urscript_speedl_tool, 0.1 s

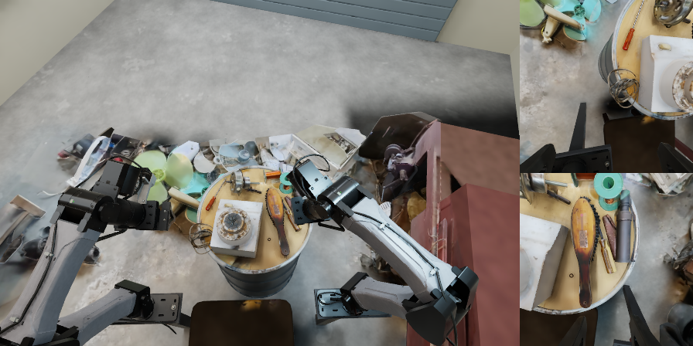R 111 734 321, -10 94 33, 99 5 16, 40. L -283 706 292, 17 94 29, 99 -16 -6, 92. Camera 925, -1 86 52, 100 2 0

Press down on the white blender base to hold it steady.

speedl(in_tool([0.000, 0.000, 0.000, 0.00, -0.02, 0.00]), a=5) # right
rq_move(149) # right
speedl(in_tool([0.000, 0.000, 0.000, 0.00, 0.00, 0.00]), a=5) # left
rq_move(1) # left
